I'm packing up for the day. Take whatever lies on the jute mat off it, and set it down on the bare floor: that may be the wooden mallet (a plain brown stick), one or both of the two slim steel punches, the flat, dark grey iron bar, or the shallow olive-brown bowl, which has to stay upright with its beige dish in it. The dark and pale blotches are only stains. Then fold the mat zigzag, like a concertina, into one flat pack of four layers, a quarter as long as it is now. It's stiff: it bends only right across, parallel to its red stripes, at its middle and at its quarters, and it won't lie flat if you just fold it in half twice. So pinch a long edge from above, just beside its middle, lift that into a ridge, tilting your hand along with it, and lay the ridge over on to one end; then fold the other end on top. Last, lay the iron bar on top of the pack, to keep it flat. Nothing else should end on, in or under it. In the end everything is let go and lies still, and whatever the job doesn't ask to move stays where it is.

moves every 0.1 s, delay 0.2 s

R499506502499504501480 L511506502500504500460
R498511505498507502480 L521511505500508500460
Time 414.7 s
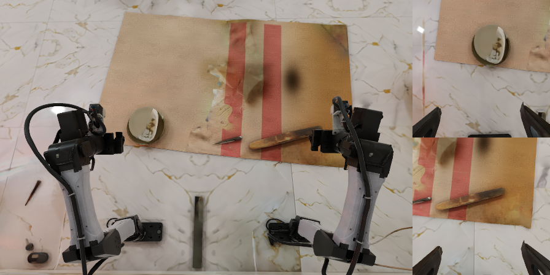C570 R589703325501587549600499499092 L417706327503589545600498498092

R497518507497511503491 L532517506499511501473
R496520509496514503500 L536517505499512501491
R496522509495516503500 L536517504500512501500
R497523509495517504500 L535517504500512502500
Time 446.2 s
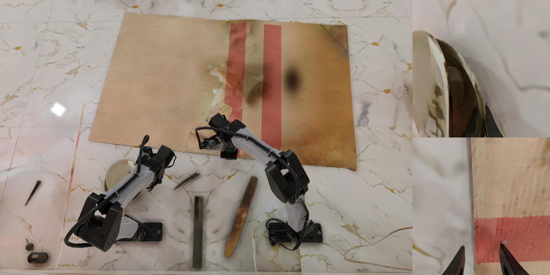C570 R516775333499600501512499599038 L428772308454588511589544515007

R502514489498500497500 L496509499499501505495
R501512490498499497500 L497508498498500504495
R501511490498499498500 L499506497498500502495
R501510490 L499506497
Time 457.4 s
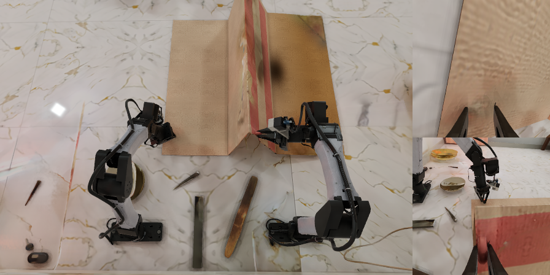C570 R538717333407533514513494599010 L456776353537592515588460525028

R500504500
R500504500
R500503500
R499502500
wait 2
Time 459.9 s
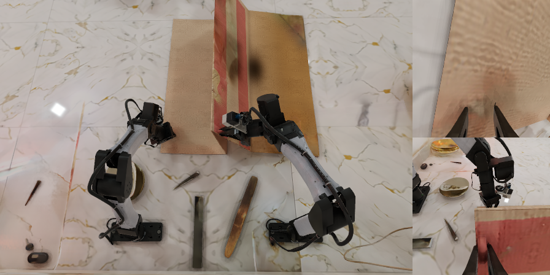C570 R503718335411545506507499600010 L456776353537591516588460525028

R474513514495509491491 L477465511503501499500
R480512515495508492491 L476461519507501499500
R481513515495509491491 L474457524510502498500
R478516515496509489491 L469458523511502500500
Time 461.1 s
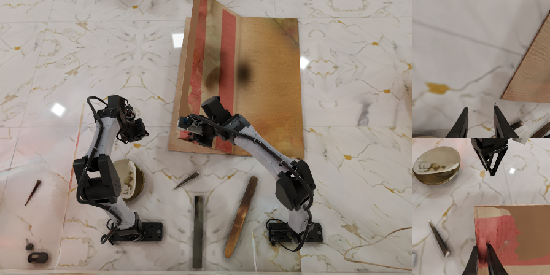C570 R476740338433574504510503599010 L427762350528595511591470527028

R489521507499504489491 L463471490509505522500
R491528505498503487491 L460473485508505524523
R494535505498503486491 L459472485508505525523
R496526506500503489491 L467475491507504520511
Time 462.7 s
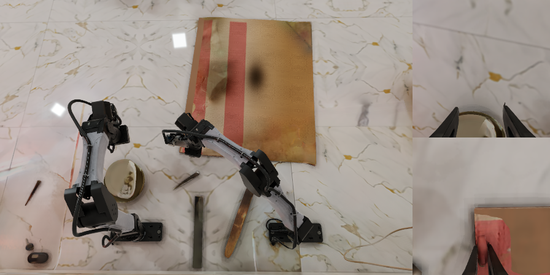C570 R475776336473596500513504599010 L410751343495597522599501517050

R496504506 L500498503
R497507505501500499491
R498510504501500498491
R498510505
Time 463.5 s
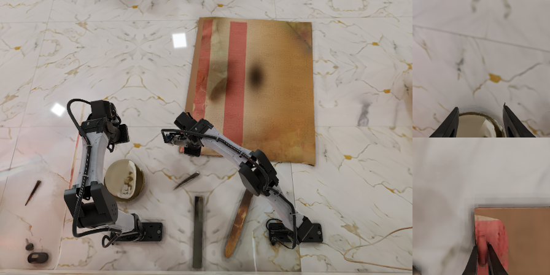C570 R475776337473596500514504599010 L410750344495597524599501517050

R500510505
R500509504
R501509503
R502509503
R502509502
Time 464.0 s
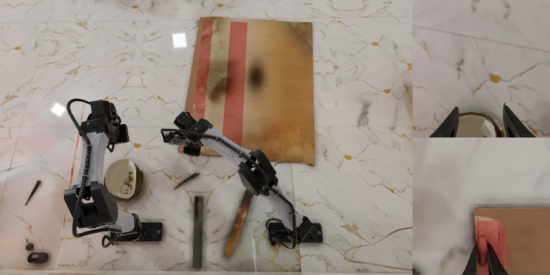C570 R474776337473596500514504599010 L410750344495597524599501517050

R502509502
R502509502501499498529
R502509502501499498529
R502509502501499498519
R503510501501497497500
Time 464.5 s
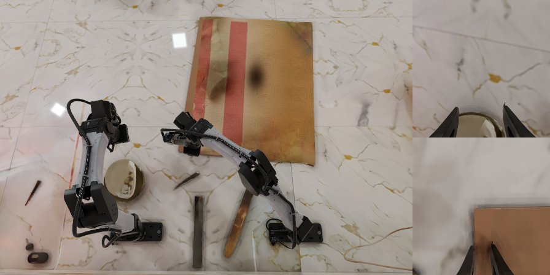C570 R474776337473596501516504599036 L410750344495597524599501517050

R503510501501497498500
R503510500500497498500
R503510499500497498500
R503510499500497498500
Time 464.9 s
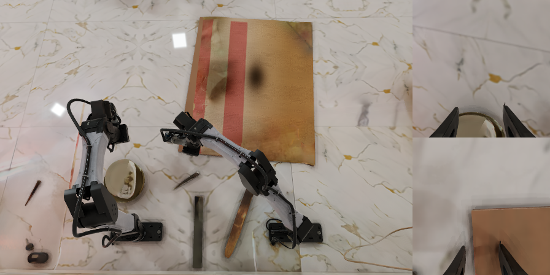C570 R474776338473596501517503599037 L410750344495597524599501517050

R503509499500497498500
R503510499500497498500
R503510499500497498500
R503509499500497498500
R503509499500497498500
R503510499500497498500
R503510499500497498500
R503510499500496498500
R503510499500496498500
R503510499500496498500
R503510499500496498500
R504498498500496498500
R505486497500496498500
R508472497501497499500
R510459497501498501500
R507449499503499504500
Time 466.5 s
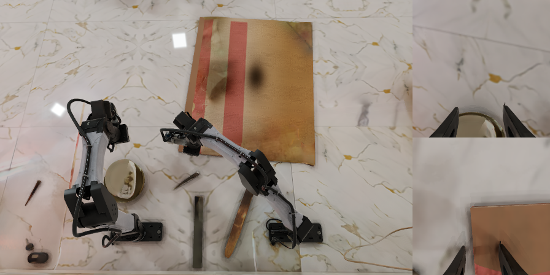C570 R476776337478597501518504598037 L410750344495597524599501517050

R514445501505503507500
R523441505508507510500
R529439506509508511500
R533445506509510511500 L506501495500500500520
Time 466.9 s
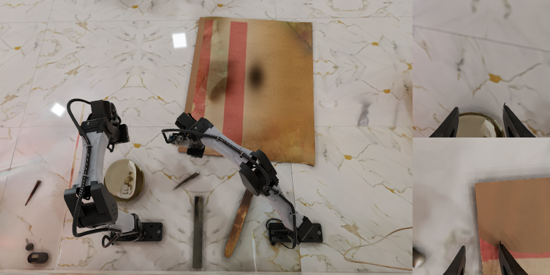C570 R484774335483599500523504597037 L410750344495597524599501517050

R535455503508510510500 L513501491500501500520
R538464501507511508500 L518502486499500500510
R538466501507512508500 L528504477499501501500
R538466502508512509500 L533503471
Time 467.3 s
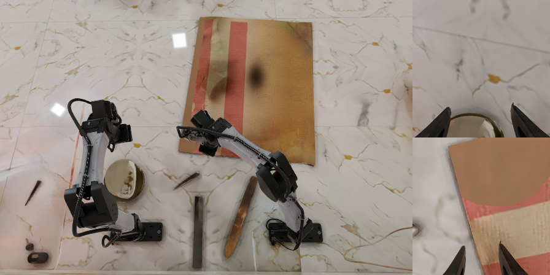C570 R497769337481598507537500593037 L412751344496597523599501516069

R538465503509512509500 L535502469
R538466503509511509500 L534503469500499502500
R537467503509511508500 L533505469
R537469502509511508500 L532506468500498502500
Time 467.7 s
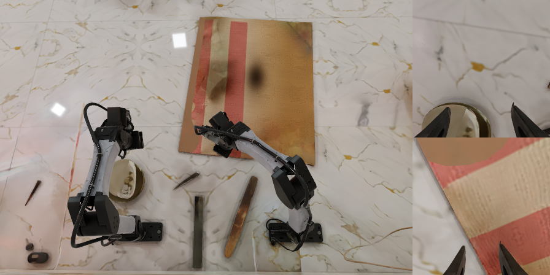C570 R512768337482597515553497585037 L424751336496597523599501512070

R523470502508506507500 L519504476500497502500
R523471502508506507500 L518504476501496502500
R527472503509507508500 L522506473500497503500
R536473502509510508500 L529507468500498503500
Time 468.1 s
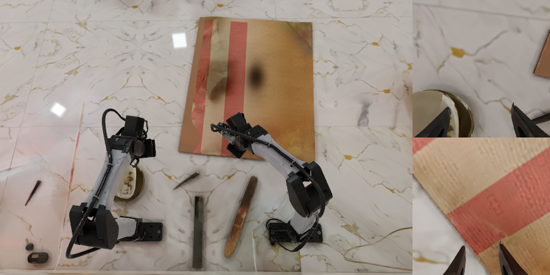C570 R524767338483597520564495577037 L434752330496597524599501511070

R523471503509506507500 L517505475500497503500
R522472502509506507500 L515505474500496503500
R526475503510507507500 L517506470500497503500
R535475502510509507500 L524508464500498503500
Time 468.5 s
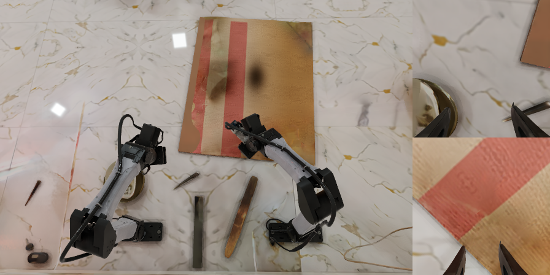C570 R535766338485596525573493568037 L444753324496597524600502509070

R523474503509505506500 L513506473501497502500
R522475503509505506500 L511506473501496503500
R526477503510507506500 L514507469501496503500
R535477502510509506500 L520508463501498503500
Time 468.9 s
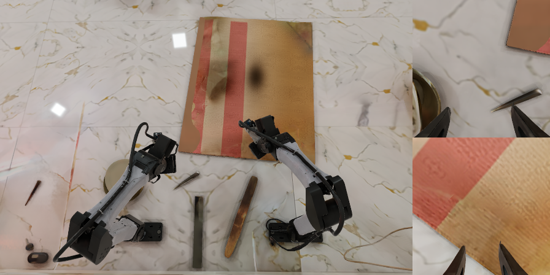C570 R546766338487595530581493558037 L453754316496597525600502507070

R522476502510505505500 L509506473501496503500
R522476503510505505500 L507506473502495502500
R526478504510506505500 L509507470503496503500
R536478504510509505500 L514508463503498503500
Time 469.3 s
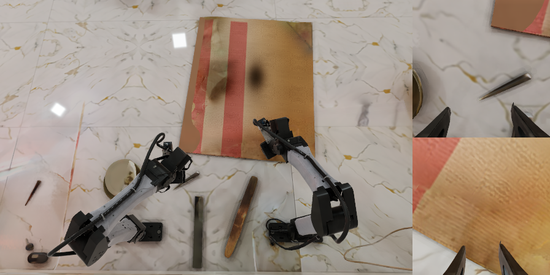C570 R558766338491594534588492546037 L462755307496597525600502505070

R521477503510504505500 L505506474503496503500
R520477503510504504500 L503507474503495502500
R524478504511505505500 L505508470504496503500
R534479504511508505500 L509509463504498503500
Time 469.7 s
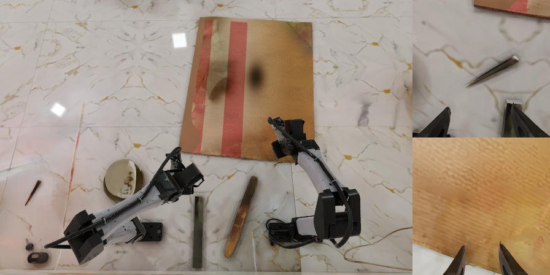C570 R569766338495593537594491534037 L469756298498596527600502503070

R520478503510503504500 L501507475504496503500
R519478503511503504500 L499509475504496503500
R523478505512504504500 L500510471505497503500
R533478504512507503500 L503512463505498504500
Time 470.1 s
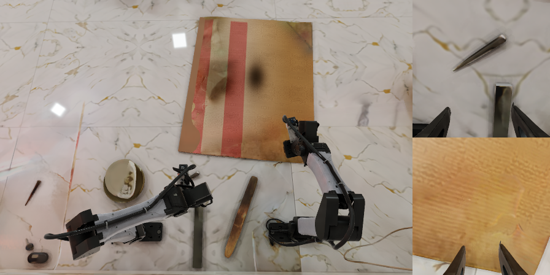C570 R581766339499592540598492520037 L476757288500596530600500501070

R519478504510502503500 L497510476505496504500
R519479504510502503500 L498509478506495503500
R524479506511504503500 L501507474507497502500
R530479506512506502500 L505507469507498501500
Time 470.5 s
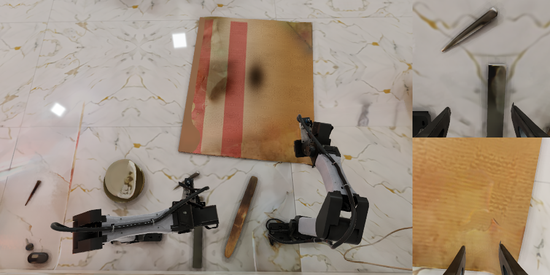C570 R592766338504590542599493507037 L479759277499595532600501499070

R520481505510502502500 L504503480506497500500
R515483505509501502500 L505500485506496499500
R513484505508500502500 L505499487506497499500
R513485506508500502500 L505500486505498499500
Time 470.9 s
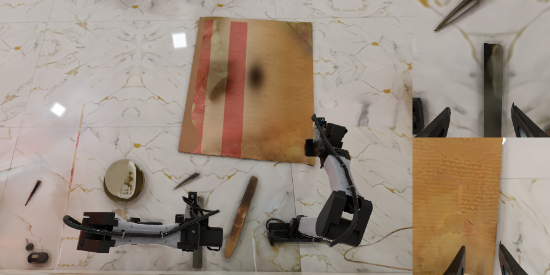C570 R603765339509588546600493495037 L482762267498594534600503498070

R510483507508499501500 L503499489505498499500
R507481509509498501500 L502499492505499499500
R506480510509498501500 L501499494505499499500
R505480510509498501500 L500499495505499500500
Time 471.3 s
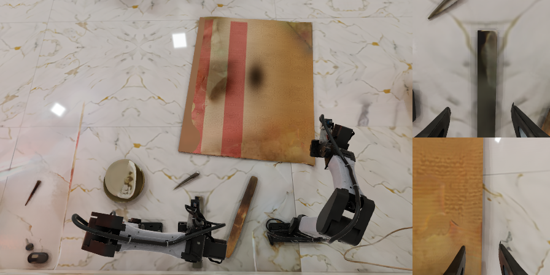C570 R608766338511588545599494489037 L484762261499593536600502498070

R505479511509498500500 L500498496504500500500
R505478512510497500500 L501499496504500500500
R506477512510497500500 L501499496504500500500
R504477511509496500500 L499499498504500501500
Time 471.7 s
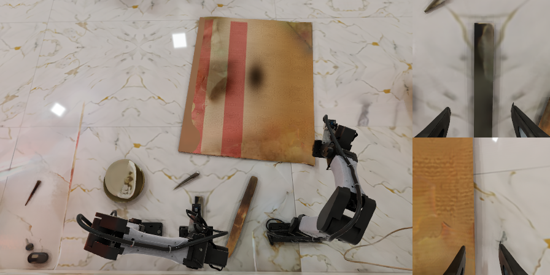C570 R611767338512588545599495485037 L486762258499593537600502498070

R500477512509495500500 L497498501504500501500
R498476513509495499500 L497498503504500500500
R498476513509495499500 L497498503504500500500
R498475513509495499500 L497498504504500500500
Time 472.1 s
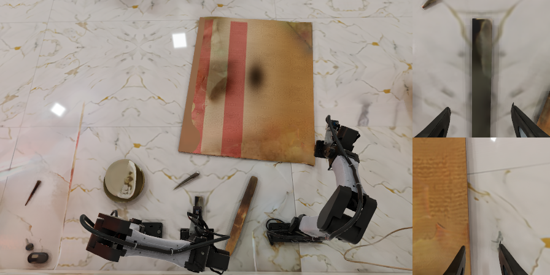C570 R612767337512588545598495483037 L486763257499593537600502498070

R498475513509494499500 L497498504504501500500
R499476512509495499500 L497498503
R500479509508496498500 L497499502
R500485506505497498500 L498500502
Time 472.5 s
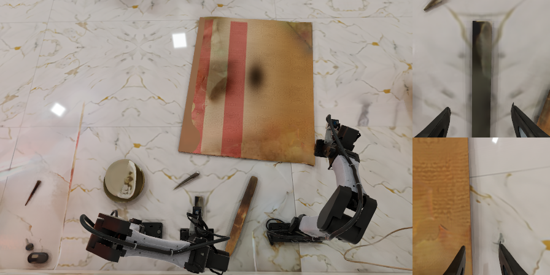C570 R612765339510587548599497485037 L486762258499592540600502498070

R500493502 L498500501
L497500501
L498500500
L498501500
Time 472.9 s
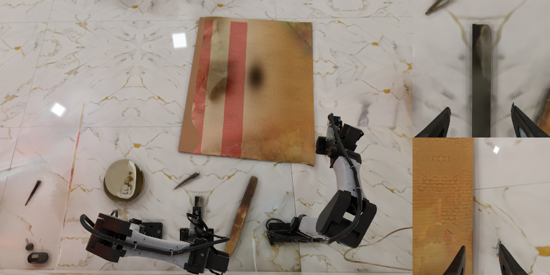C570 R612761341510584553599496488037 L486762258499591541600502498070

L498501500
L498501500
hold
hold
hold
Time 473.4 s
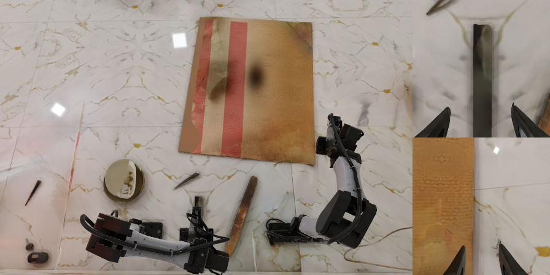C570 R612761341510584553599496488037 L486762258499591541600502498070

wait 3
R495508503501500502500
R490515507502499503500
R488526507502499503500
R485538500498499505500
R483543496495499506500
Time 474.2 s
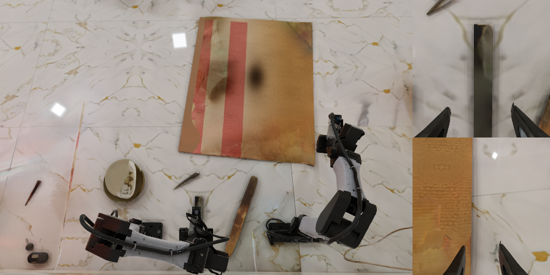C570 R613760344512580559599494487037 L485762258499591541600502498070

R485539495495499506500
R487533496496499505500
R488528495496499504500
R488526495496498504500
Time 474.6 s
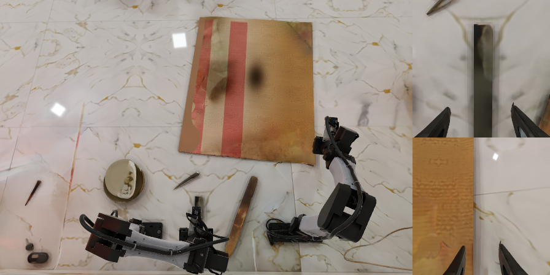C570 R612768344511581558599496487037 L485762258499591541600502498070

R488525495496498504500
R488525495496498504500
R488526494496498504500
R489526494496498503500
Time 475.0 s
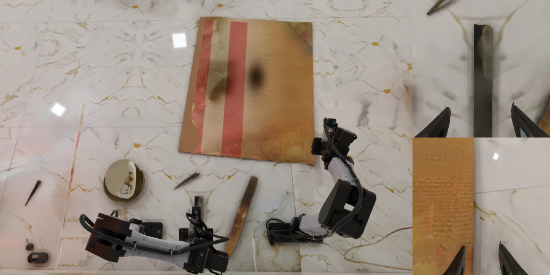C570 R611771344511581558599497487037 L485762258499591541600502498070

R489526494496498503500
R489523494495498504500
R489520494495499504500
R489517495496499503500
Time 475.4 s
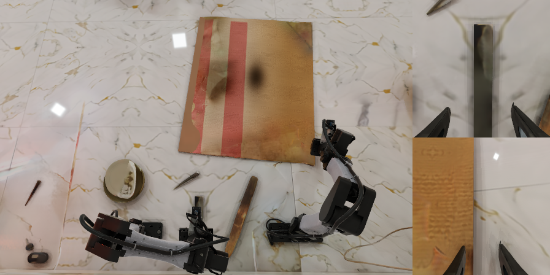C570 R611774344510581558599497487037 L485762258499591541600502498070

R489516495496499503500
R489516495496498503500
R490516494496499503500
R491514495497499503500
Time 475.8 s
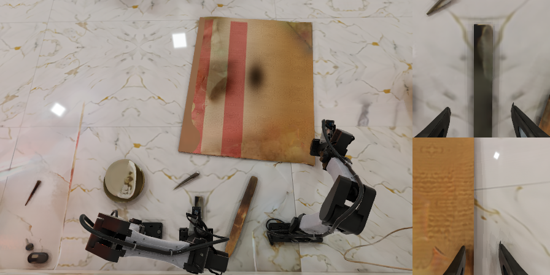C570 R611774344510581557599497487037 L485762258499591541600502498070

R494508497
R496506497498499501463
R496506497498499501463
R502506496498501499487
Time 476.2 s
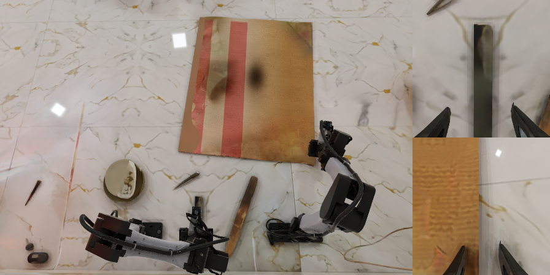C570 R608776344506582557599501489013 L485762258499591541600502498070

R503506495498501499490
R503506495498501499491
R502506495498501499491
R502506495
R502506495
R502505495
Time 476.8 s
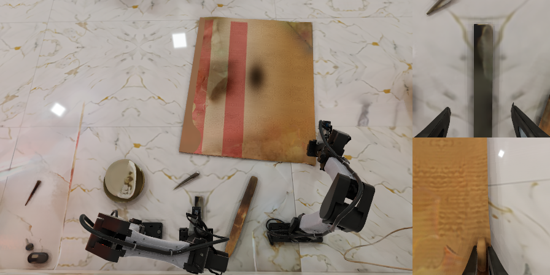C570 R608776344506582558599501488010 L485762258499591541600502498070

R502506495
R502506495
R502505495497500499491
R502506495497500499491
R502505495
R502505495
R502505495
R503505495
R502505495
R502505495
R501492496
R500480497
R499464499
R499450505502499497491
R499440512505499495491
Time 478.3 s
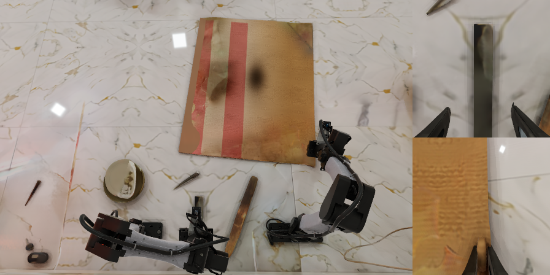C570 R606775341504585552599503487010 L485762258499591541600502498070

R501451513506499495491
R498449513507499496491
R495444513506499497491
R496446514508499497491
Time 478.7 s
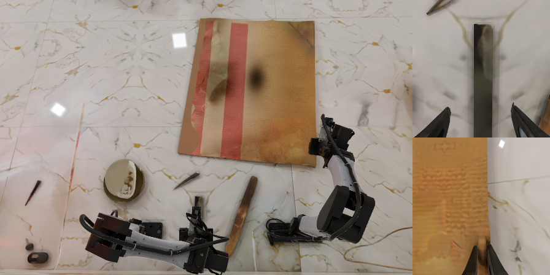C570 R606766341506586550599501487010 L485762258499591541600502498070

R493444515509499496491
R489442515509499497491
R485433515509498497491
R482432516510499498491
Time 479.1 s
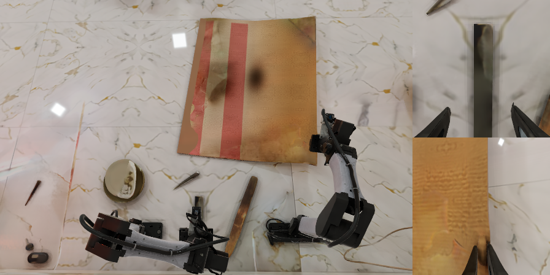C570 R603756341507587548599500487010 L485762258499591541600502498070

R480433515510499498491
R485445514510499499491
R482445513510499499491
R478442513510499499491
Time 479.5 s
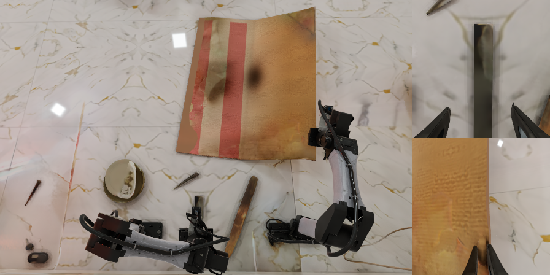C570 R597744343507588548599499487010 L485762258499591541600502498070

R473436513510498499491
R470438512510499500491
R468440512510499500491
R475451512510499500491
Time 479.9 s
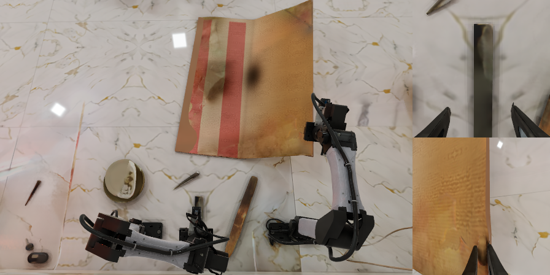C570 R590733344509588548599498487010 L485762258499591541600502498070

R473453513510498501491
R470453513509498501491
R465451514509499502491
R462453514509499502491
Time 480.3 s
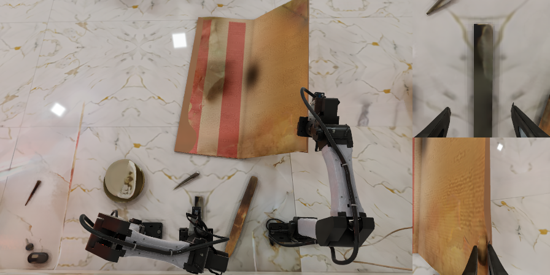C570 R582724345509587548599497487010 L485762258499591541600502498070

R461454513509499503491
R470461511509499503491
R468464511509500504491
R464465510508500504491
